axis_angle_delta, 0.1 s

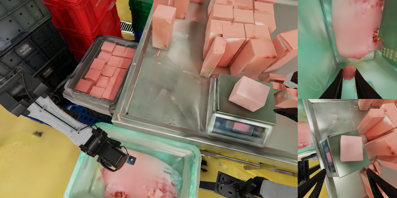R 281 -385 248, 25 52 -82, 97 -18 18, 94. L -63 101 -67, -2 -13 -99, -100 -3 2, 29. Camera -81 -73 705, 40 16 -90, 37 -93 0

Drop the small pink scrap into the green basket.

right position: 0.0 0.0 0.0; rotation: 0.95 0.09 0.31 0.1; gripper: 9.5
left position: 0.0 0.0 0.0; rotation: -0.37 -0.92 0.11 0.1; gripper: 1.4
